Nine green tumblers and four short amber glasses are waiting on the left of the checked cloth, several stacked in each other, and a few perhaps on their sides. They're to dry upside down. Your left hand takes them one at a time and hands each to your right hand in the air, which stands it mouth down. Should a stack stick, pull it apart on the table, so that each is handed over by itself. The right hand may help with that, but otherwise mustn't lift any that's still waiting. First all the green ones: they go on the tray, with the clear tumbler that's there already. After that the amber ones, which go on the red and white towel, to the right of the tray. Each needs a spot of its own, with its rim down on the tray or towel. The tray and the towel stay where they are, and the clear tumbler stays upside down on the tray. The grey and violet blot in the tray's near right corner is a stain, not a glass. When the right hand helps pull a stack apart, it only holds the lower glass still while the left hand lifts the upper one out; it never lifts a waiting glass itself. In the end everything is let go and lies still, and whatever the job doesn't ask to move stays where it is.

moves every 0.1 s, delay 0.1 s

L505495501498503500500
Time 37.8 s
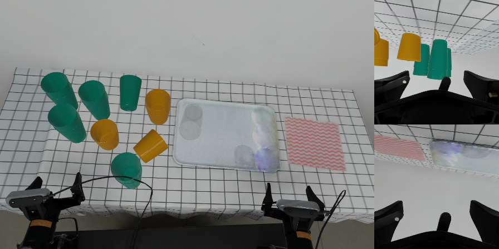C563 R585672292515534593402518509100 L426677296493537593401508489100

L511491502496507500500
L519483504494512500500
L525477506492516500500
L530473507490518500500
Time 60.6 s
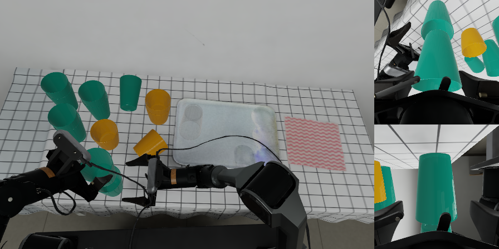C563 R469688296403524498502498400099 L458652297544576548425502566080

R521474501482515504500 L510491506491492487490
R521470503480518505500 L512492508490492486490
R520468503479518505500 L513493510489493485490
R520469502479518505500 L514493512489493485490
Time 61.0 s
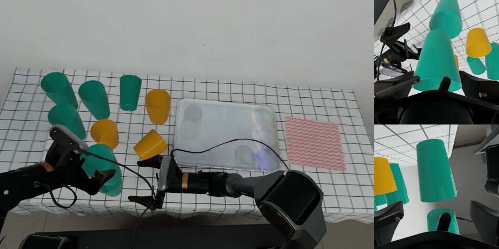C563 R478678295403520511485479403099 L461648299550573546421518558080

R518470501479518505500 L514493514489493485490
R518471502480518505500 L515494515490493484490
R517471504480519505500 L515494516490493484490
R517472506480519505500 L515494516490493484490
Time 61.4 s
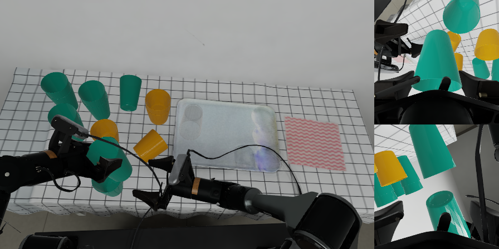C563 R484666295405517527469459414099 L466646303558570542421536549080

R517473508480519506500 L515493518490492485490
R517474510480518507500 L514493520490492485490
R517474512480518507500 L514493522490492485490
R517475513479518507500 L514493522491492484490
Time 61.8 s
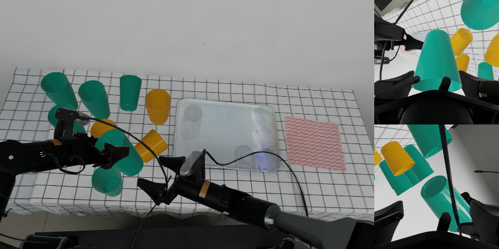C563 R489658297410516541458444429099 L469644307564566539423551540080

R517475515479517507500 L514493523491492484490
R516472517479516508500 L514494523491492484490
R516471519480515509500 L514493523491492484490
R516472519479515509500 L514493523491492485490
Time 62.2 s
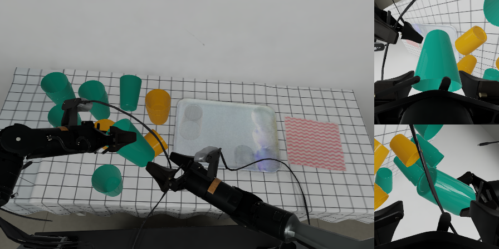C563 R496649302419520555451426455099 L474642314572559538431568526080

R517474520479514509500 L514493523490492485490
R518475521479514509500 L514493523490492485490
R519477523479513509500 L514493523490493484490
R520478523479512509500 L514493523490493484490
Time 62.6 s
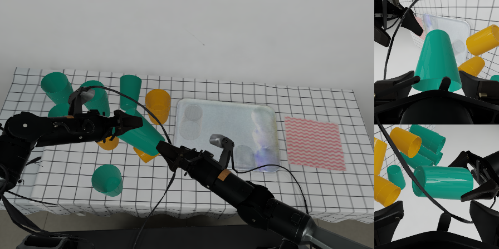C563 R502641308426526562454413482099 L478640321577552538440579512080

R521480525479511510500 L514493523490493484490
R522481526479510511500 L514493523490493485490
R522484528479510513500 L514493523490493485490
R522485529480508514500 L514494523490493485490
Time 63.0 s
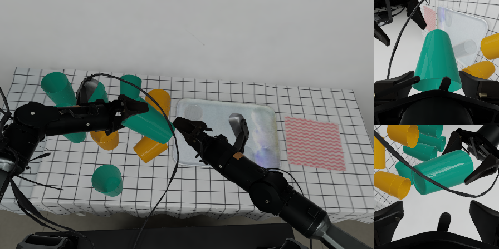C563 R511636317432533566463407508099 L482638328581544538453588500080

R520489530482507515500 L513494523490492484490
R519493532482506515500 L513494523490492484490
R517500533482505516500 L513493523490493485490
R515502531483504516500 L512494521491494486490
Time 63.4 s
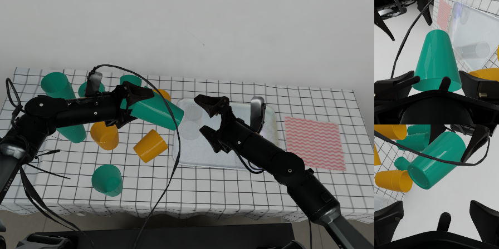C563 R520633327433534566482406529099 L486636335584535541468594487080

R508501522488502513500 L509496515493495489490
R504501520489501513500 L508497514493495490490
R502501519490500514500 L509497515493496490490
R502501518491500513500 L509497514493496491490
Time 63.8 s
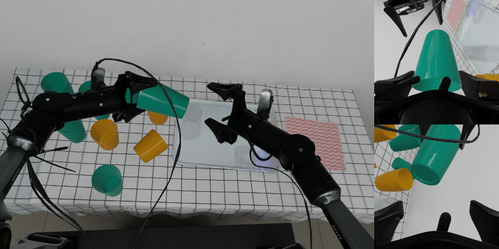C563 R524634334432532566497409542099 L489634339585529544478595478080

R496500514492499513500 L508497513493496491490
R492498511493498512500 L507498512494496491490
R491497510494498511500 L506498511495497492490
R490496507496498507500 L506499509496498494490
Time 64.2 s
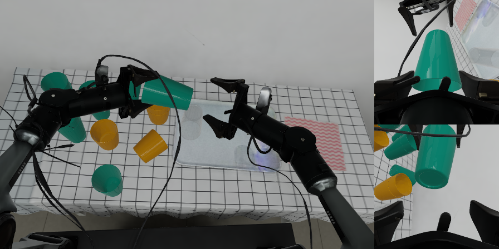C563 R523635337428529563508413549099 L491633343585525546487595472080

R489496506498499504500 L505499507496498495490
R488496505499499503500 L505500506496498495490
R488498505 L504500506497498496490
R491498505 L504501505498499497490
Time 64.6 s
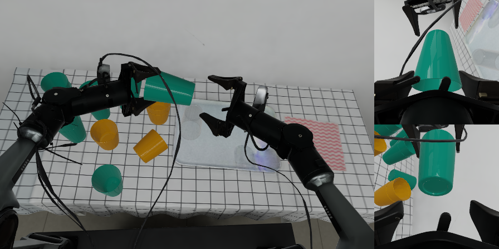C563 R521634338427528562510414550099 L492633345585523547491595469080

R494498505 L503501503
R496498504 L503502502
R496498504 L503502501
R496499504 L502502502
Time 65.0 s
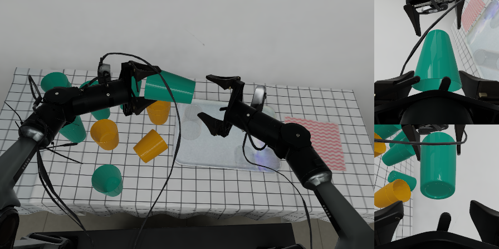C563 R520634338427528563510414550099 L492632345585522547492595469080

R497498504 L502502502
R497499504 L502502501
R497498504 L502502501
R497499504 L502502501
R497499504 L502502501
R497499504 L502502502
R496499504 L502502501
R497499504 L502501501
R497498503 L502501500
R497498503
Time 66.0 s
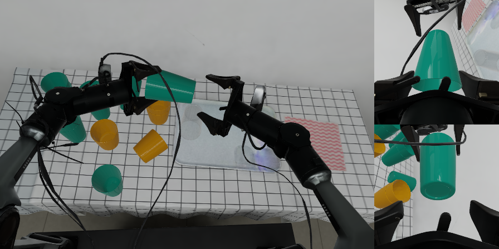C563 R520634338427528563511414550099 L492633345586522547493595468080

R497498503
R497499502
R497499502
R497499502
R497499502
R497499502
R497499502
R498499502
R499499502
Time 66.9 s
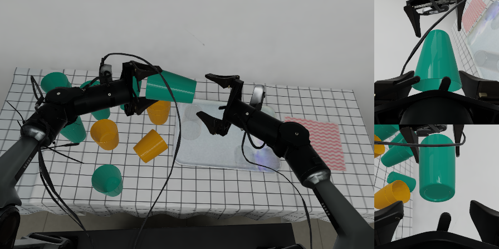C563 R520634339427527562511414550099 L492633345586522547493594468080

hold
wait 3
R489500503
R478500506500499501500
R472500507500499502494
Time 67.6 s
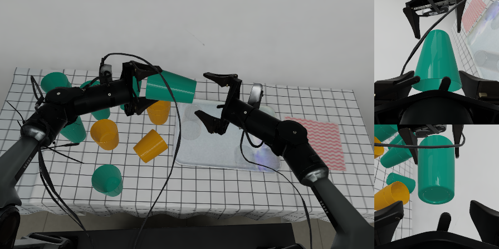C563 R516634340426527562511415551099 L492633345586522547493594468080

R472500507501499501494
R479500505501500500490
R485499504501500500493
R493499502501500500460
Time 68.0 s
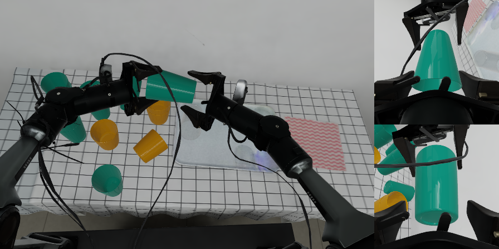C563 R508634342425526561512415551088 L492633345586522547493594468080

R497500501501500500460
R499500501501500499460
R500499500501500499460
R500500500501500499460
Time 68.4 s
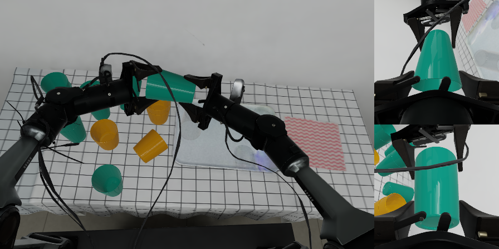C563 R507634342425526561512415551064 L492633346586522547493595468080

R500499500501500499460
hold
hold
L500500500499500500521
L500500500500500500521
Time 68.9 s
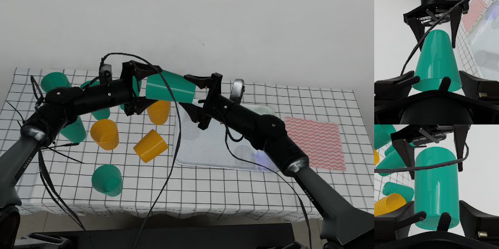C563 R507634342425526561512415551064 L492633346586522547493594468083

L500500500500500500517
hold
hold
hold
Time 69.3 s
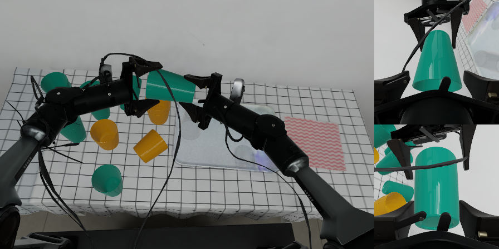C563 R508634342426526561511414550064 L492633346586522547494594467099

hold
R511500498 L489500501
R522501497500500499490 L479500502
R529504498503498492490 L474500500504502506500
R531506499506497486490 L474501496507503511500
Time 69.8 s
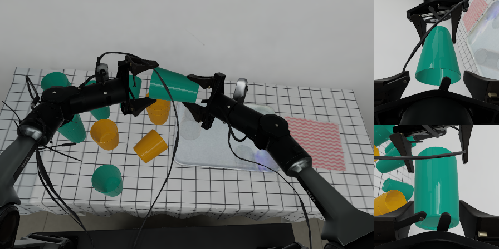C563 R512634343426527562509413549064 L488633347585522548494594467099

R531510502508497480490 L477502487510504517500
R531511505508497478490 L478500480512505520500
R532511508508497477490 L481502474512506522500
R531512510507496477490 L482506470511507523500
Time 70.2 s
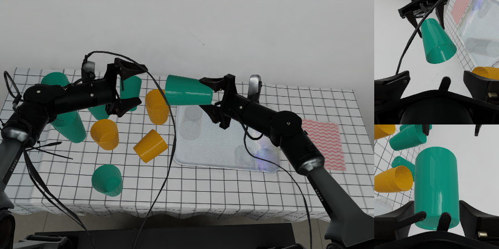C563 R522639344432540561485410542064 L481633343582532547475594478099

R532514511505495476490 L484512467510507523500
R532517513504496476490 L485516465509507523500
R535519514503496476490 L487519464509507523500
R538518515503497476490 L488520465509508523500
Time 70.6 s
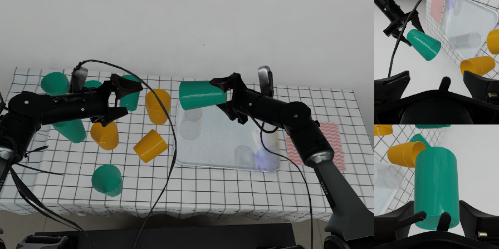C563 R531643347439552560462415536064 L476636333577544545455589490099

R541516516503497475490 L488521465509508523500
R542515516503497474490 L489521465509508523500
R543516515503497474490 L488522465509508523500
R543516515503497474490 L487523466510508522500
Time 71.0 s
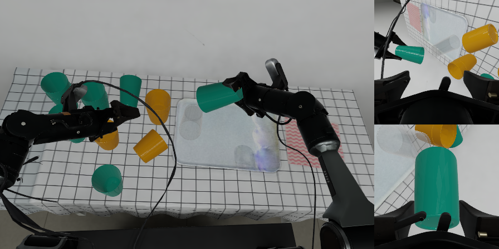C563 R545648352455567559436430531064 L473643320569559543433574505099

R541517516502497474490 L485523469511507522500
R539518516501496474490 L484522471511507522500
R536520517501496475490 L483522472512508522500
R534521517500496475490 L481522473512508522500
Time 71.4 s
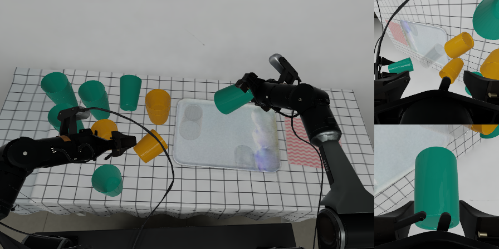C563 R557653357473576558417450526064 L469650308558569543420556520099

R533521518501496474490 L480523475512508521500
R532520519501495474490 L480523477512508521500
R530518520501495474490 L480523480512509521500
R528516521502495474490 L479523483512509520500
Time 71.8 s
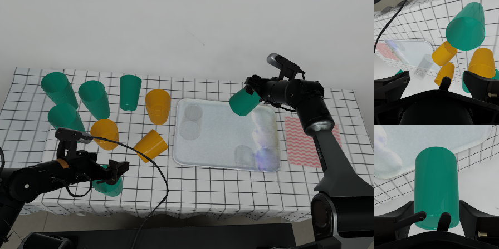C563 R568660362492582556406476522064 L463658299548575545413534536099

R522517517502495477490 L480522487513509519500
R518519513501495479490 L482522490513510519500
R512520509501496487490 L486519496512509516500
R507521506501498494490 L490514502510507511500
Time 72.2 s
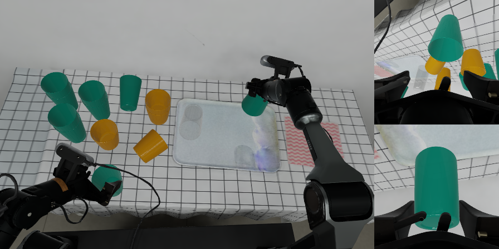C563 R574666367508583556401499516064 L458665294539578550414511550099

R504521503 L494511504508504507500
R503517501 L497506504507503505500
R503513501 L497506505505502503500
R503510501 L497506505504500501500
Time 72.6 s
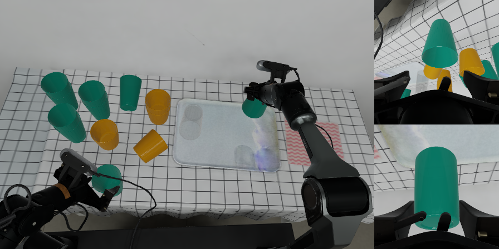C563 R575671367508583556401500514064 L457669294536577552416503554099

R504510501 L499507505503499500500
R504510500 L500507505
R504510500 L500507505
R505510500 L499508505
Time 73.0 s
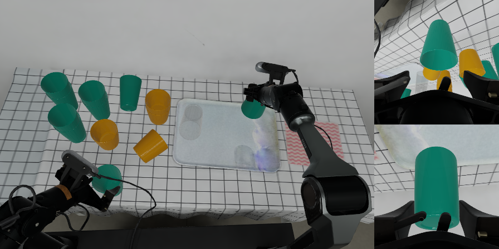C563 R574673367508582556401500514064 L457671294537576553416503554099

R505508500 L499506505
R505507500 L499504504
R505505500 L498502504
R505505499 L498501504
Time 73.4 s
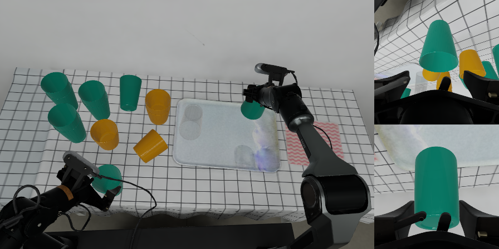C563 R574674367508582556401500514064 L457673295537576553416503554099

R505505499 L498501504
R505504499 L498501503
R505504500 L498501503
R505503500 L498501504
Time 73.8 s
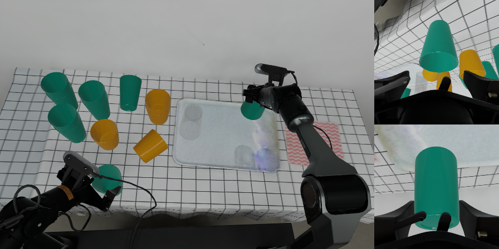C563 R575674367508582556401500514064 L457673295537576553416503554099

R505503500 L498501504
R505503500 L498501504
R505503500 L498501504
R505504500 L498501503
R504503500 L498501503
R503503500 L498501504
R502502500 L498501503
R502502499 L498501503
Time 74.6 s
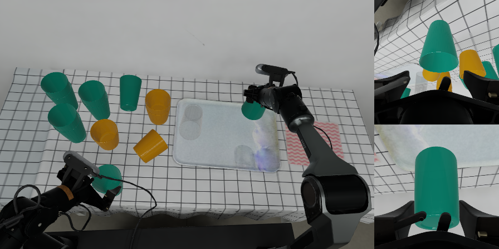C563 R575675367509582556401500514064 L457673295537576553416503554099

R502502499 L498501504
R502502499 L498501503
R502501500 L498501503
R502501500 L498501504
L498501503
L498501503
L498501503
L498501503
L498501503
L498501503
L498501503
R501508500 L498511506
R503516499 L499521508502500502500
R504523499 L500527509502500502500
R504526500 L501528509
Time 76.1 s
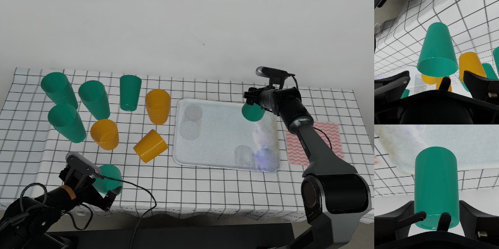C563 R576679367509582556401500515064 L457679296535577553416502554099

R503521501 L502523508
R502517501 L502519507
R501511501 L502513505
R500507501 L501509504
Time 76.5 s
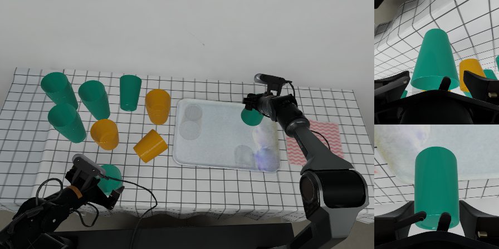C563 R577685367509582556401501515064 L458685297535577554416501554099

R500504501501500500521 L500504503502500500460
R500502501501500500521 L500502502502500501460
R500501500500500500516 L499501502501500501460
R500502499 L499501501501499500460
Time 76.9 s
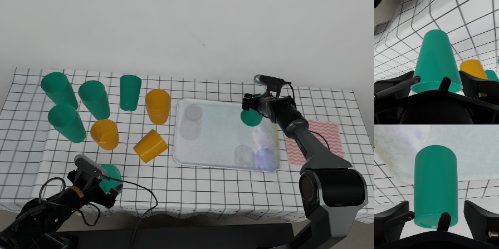C563 R577686367509581557401500515083 L458687298536576555416501554079

R500502498 L499501501501500500460
R500502498 L499501501501500500460
R500502498
R501490497 L499490500500499500490
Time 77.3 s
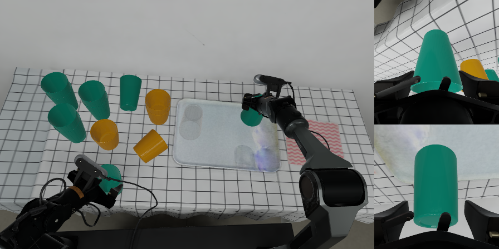C563 R577686367509581557401500515083 L458687298536576555416500555079

R501478496 L500480499499499499490
R500465495499501502500 L502473500496496495490
R498453495500502505500 L504468503496493492490
R493456492500504512500 L508467507495490487490
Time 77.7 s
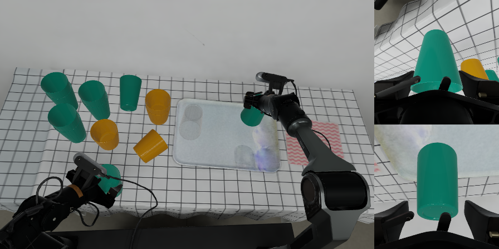C563 R578678366509582556401499516083 L459682297536578551415505553079

R489463489499506518500 L512467510493488484490
R483471485497506522517 L515467513492488482490
R478473483497506524517 L517467515492489480490
R474473481497505524508 L518469517491489480490
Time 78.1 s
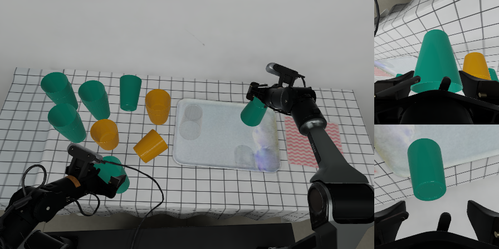C563 R574669363495584555405479525099 L463671301544575550412525540079

R472473481497504524500 L519470519491490481490
R471473480497503524500 L519470521492491481490
R470475478497503524500 L518470522491491481490
R469476477497503524500 L517471523491491480490
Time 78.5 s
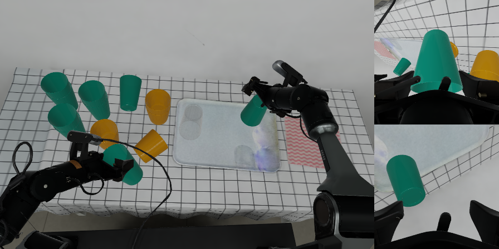C563 R565661358477581554416455532099 L469662307553570547416546527079

R468478476496503525500 L517471524491491480490
R468478476496504525500 L516471525491491480490
R467478476496504525500 L515471526490491480490
R467477476496504525500 L514471527491492479490
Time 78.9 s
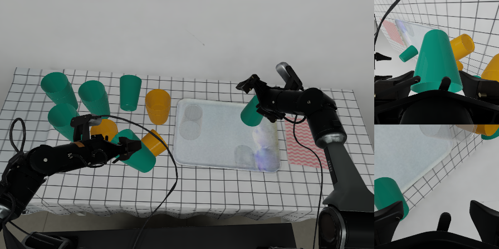C563 R557656352463575555430439536099 L474656314561565545423563514079

R466477476496504526500 L514471527491492479490
R465477476496503526500 L513471527491493479490
R464477476496503526500 L512471527492493479490
R464476478496503526500 L512471527492493478490
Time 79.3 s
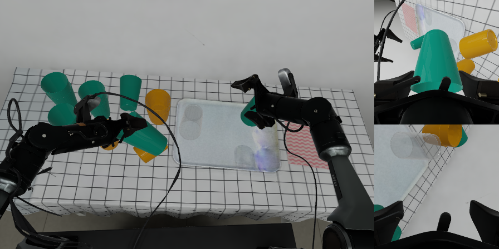C563 R547649345446563556455422544099 L479648324571554545440580498079

R463476479497503526500 L512472527492494478490
R464475481497503525500 L512472527492494478490
R465475483498503525500 L513473527492495478490
R466475484497504525500 L515474526492495478490
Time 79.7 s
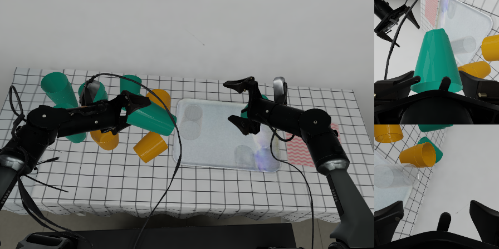C563 R536643340434549557479415548099 L483641333578542546460590485079

R468477486497504524500 L516476523492496479490
R476482490498502518500 L512481516495497484490
R480486493498502515500 L513484511495498487490
R481488494498501514500 L515486509496499488490
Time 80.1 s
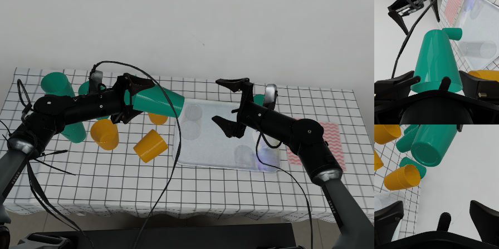C563 R528638338429536560500414552099 L487637340582533547477594475079

R481489494498501513500 L514487509496499489490
R486490494499500509500 L509488508498499491490
R487491496500500506500 L507489506499499494490
R488493496501499503500 L506490505499499495490
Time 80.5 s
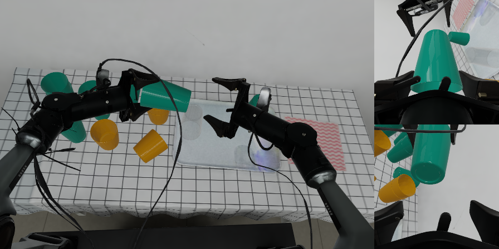C563 R525637338427531561510416554099 L490636342584528547485594471079

R486493496501498503500 L506491504499499495490
R486494497501498503500 L506492504499499495490
R486494498501498503500 L506492504499499495490
R488495498 L505492504499500496490
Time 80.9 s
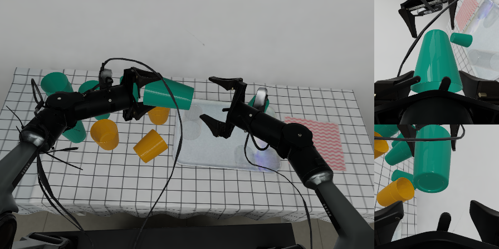C563 R522636338427529562512416553099 L492636343584526547489594468079

R491496499 L504491503500500497490
R493496499 L502491502
R493496499 L502492500
R493496499 L501492501
